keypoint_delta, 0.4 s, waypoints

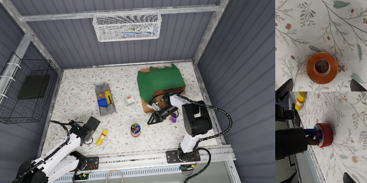R 70 887 291, -76 50 -41, 39 86 34, 61. L -351 916 234, -40 87 30, 60 0 80, 79. Camera 962, -1 86 51, 100 1 0

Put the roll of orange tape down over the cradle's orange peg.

R500500500502504501499497498 L502517521472496498502500470
